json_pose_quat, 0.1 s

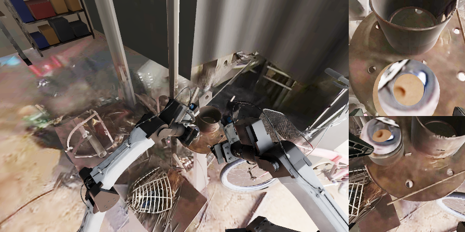R 262 -202 1117, 63 25 -74, 38 -93 1, 91. L 364 -80 1086, 46 -51 -72, -75 -67 0, 83. Camera -74 -1 1665, 67 -3 -74, -5 -100 0
{"right": {"position": [0.262, -0.202, 1.117], "rotation": [0.064, -0.914, -0.181, -0.358], "gripper": 0.091}, "left": {"position": [0.364, -0.080, 1.086], "rotation": [0.151, 0.847, -0.380, 0.339], "gripper": 0.083}}

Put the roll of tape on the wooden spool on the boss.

{"right": {"rotation": [0.064, -0.913, -0.182, -0.359], "gripper": 0.092}, "left": {"position": [0.337, -0.050, 1.104], "rotation": [0.158, 0.841, -0.372, 0.359], "gripper": 0.084}}
